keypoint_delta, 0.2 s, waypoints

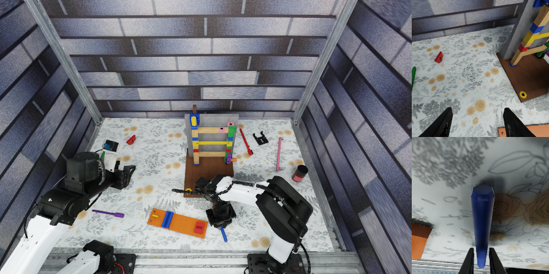R 63 858 252, 8 96 -26, 95 1 31, 19. L -279 613 380, 24 57 79, 95 0 -30, 60. Camera 875, 0 77 64, 100 0 0

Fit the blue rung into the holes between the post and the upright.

R500500500518500506481500494 L500500500504500499496499502
